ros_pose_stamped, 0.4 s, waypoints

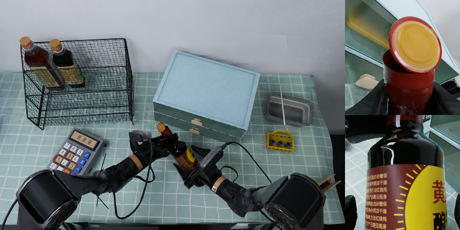R 238 -54 101, 66 68 -32, 72 -70 0, 80. L 291 -5 153, 65 -74 -19, -39 -53 76, 30. Camera -1 1 937, 43 -1 -90, 0 -100 1
right_pose: {position: {x: 0.2380, y: -0.0541, z: 0.1013}, orientation: {x: -0.749, y: -0.315, z: -0.536, w: 0.228}}
right_gripper: {position: 0.0803}
left_pose: {position: {x: 0.2908, y: -0.0047, z: 0.1526}, orientation: {x: 0.770, y: 0.010, z: 0.413, w: 0.487}}
left_gripper: {position: 0.0300}

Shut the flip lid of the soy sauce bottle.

right_pose: {position: {x: 0.2128, y: -0.0773, z: 0.1120}, orientation: {x: -0.761, y: -0.324, z: -0.517, w: 0.222}}
right_gripper: {position: 0.0816}
left_pose: {position: {x: 0.2898, y: -0.0059, z: 0.1546}, orientation: {x: 0.767, y: 0.002, z: 0.415, w: 0.490}}
left_gripper: {position: 0.0000}
